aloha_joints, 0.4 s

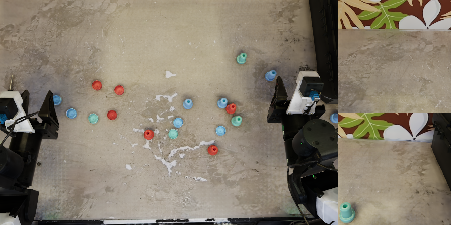R joints 13 71 16 40 17 1, 351 -270 134, 96 -9 -27, -7 -99 8, 41. L joints 1 64 8 44 3 -1, 328 294 138, 98 -7 -21, -6 -100 3, 50. Camera 155 11 752, 21 -1 -98, -2 -100 1
[0.010, 1.111, 0.140, 0.762, 0.058, -0.013, 0.54, 0.230, 1.242, 0.272, 0.704, 0.303, 0.013, 0.44]

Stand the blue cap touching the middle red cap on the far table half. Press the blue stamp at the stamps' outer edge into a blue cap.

[0.144, 0.768, 0.234, -0.083, 0.363, 0.254, 0.53, 0.439, 1.189, 0.566, -0.039, 0.322, 0.127, 0.43]
